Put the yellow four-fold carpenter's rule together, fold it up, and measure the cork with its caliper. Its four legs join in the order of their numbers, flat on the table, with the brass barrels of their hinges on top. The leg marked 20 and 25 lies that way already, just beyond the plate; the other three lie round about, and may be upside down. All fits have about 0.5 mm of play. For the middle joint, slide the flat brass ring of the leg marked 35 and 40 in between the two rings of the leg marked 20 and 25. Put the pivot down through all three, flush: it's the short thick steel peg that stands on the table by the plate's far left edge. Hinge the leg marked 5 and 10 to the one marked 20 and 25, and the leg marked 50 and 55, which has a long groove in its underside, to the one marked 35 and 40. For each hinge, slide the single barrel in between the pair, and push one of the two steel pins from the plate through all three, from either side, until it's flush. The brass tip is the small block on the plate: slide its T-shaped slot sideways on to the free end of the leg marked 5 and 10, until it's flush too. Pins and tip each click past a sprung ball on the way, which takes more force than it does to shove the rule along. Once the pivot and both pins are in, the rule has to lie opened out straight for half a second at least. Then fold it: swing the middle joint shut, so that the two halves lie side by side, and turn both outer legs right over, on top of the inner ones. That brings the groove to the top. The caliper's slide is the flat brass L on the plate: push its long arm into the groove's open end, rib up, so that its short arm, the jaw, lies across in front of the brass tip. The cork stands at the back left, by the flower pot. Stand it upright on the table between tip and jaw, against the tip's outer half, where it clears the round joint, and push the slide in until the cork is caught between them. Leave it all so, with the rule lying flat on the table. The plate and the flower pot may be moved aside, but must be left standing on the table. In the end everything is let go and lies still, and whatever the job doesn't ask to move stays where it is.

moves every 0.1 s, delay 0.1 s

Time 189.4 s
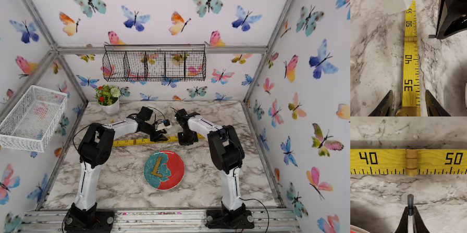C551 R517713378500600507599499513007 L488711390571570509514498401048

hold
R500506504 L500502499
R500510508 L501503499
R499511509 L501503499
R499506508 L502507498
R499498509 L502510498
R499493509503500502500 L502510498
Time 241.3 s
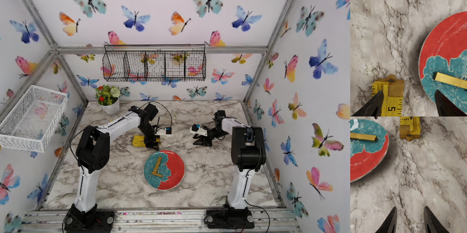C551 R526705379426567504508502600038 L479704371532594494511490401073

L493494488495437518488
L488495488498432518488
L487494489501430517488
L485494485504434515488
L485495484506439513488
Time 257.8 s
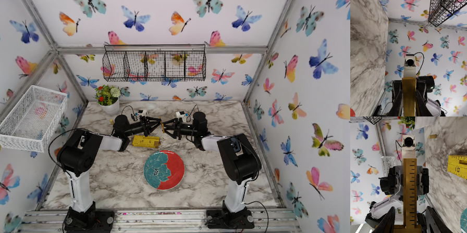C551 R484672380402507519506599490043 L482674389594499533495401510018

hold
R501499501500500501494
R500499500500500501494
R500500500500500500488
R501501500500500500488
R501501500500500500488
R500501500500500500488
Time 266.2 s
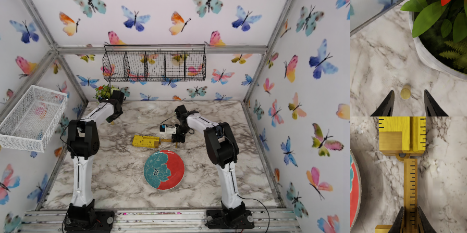C551 R496713384459591501508502600018 L399704422451578539564501577044

hold
hold
hold
hold
hold
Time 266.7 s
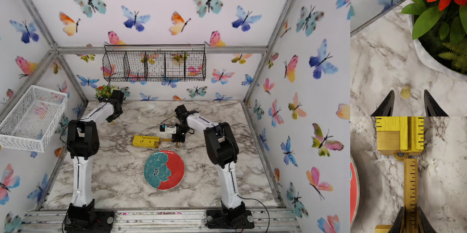C551 R496713385459591502509502600018 L399703422451578539564501577044

hold
R497500500
R494499500
R494499500
R496500498
R499500498
hold
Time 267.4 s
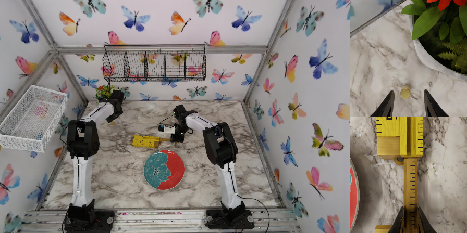C551 R495713385459591502508502600018 L399703422451578539564501577044

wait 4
R499501500
R497501501
R497501501
R498501500
hold
hold
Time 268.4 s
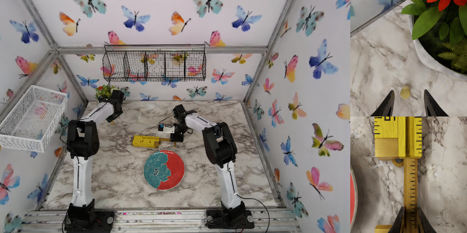C551 R494713385459591502509502600018 L399703422451578539564501577044

hold
R496500499
R494500500
R492500500
R495501500
R498500499
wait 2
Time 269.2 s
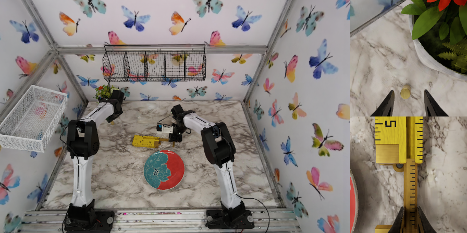C551 R492714385459591502509502600018 L399703422451578539564501577044

R495499500
R491499500
R488499501
R491499500
R492499500
R492499500
R489498501
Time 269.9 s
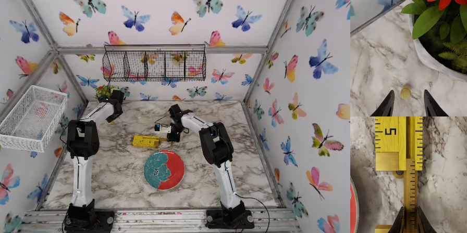C551 R490713386460592501509502600018 L399703422451578539564501577044

R486498501
R487499501
R489499500
R492500500
R493500500
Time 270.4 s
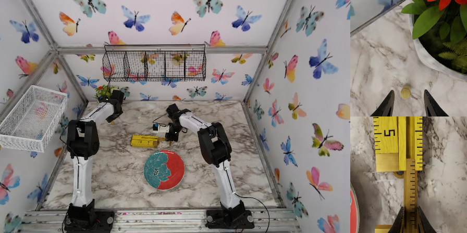C551 R488713386461592502509502600018 L399703422451578539564501577044

R493500500
R494500500
R494500500
R495499500
R496500500
R497499500
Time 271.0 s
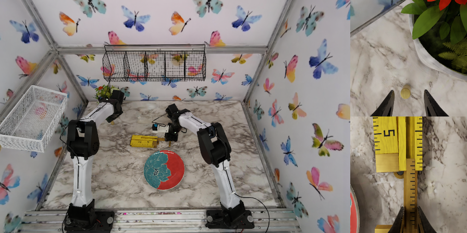C551 R487713386460592502509502600018 L399703422451578539564501577044

R498499500
hold
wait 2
R496499500500499501509
R493499500
R491499501
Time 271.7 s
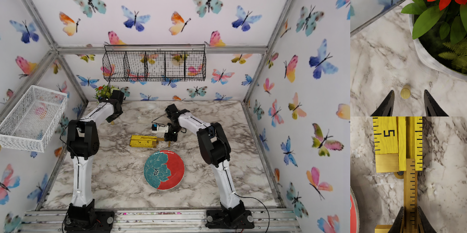C551 R486713386460592502509502600018 L399703422451578539564501577044

R489498500
R489498500
R493497500
R498498500
R504499500
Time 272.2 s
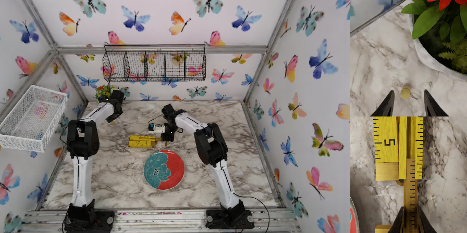C551 R481713386459591502507501600018 L399703422451578539564501577044

R505499501
R506499501
R506499501
R505499501
R505499501
R504499500
R503500499
R503500499
